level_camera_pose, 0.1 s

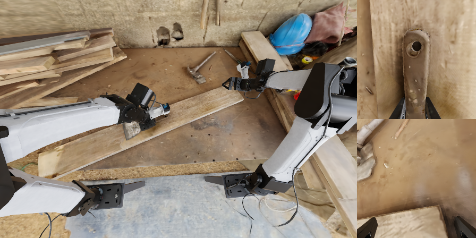R 323 530 483, -41 71 57, 91 35 22, 95. L -115 524 242, 20 94 27, 39 18 -90, 26. Camera 563, 2 90 43, 100 -3 0
R581633371459571557591535522095 L471631311520594527539518410026

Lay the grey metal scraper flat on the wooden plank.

L472630311522593531541519411055
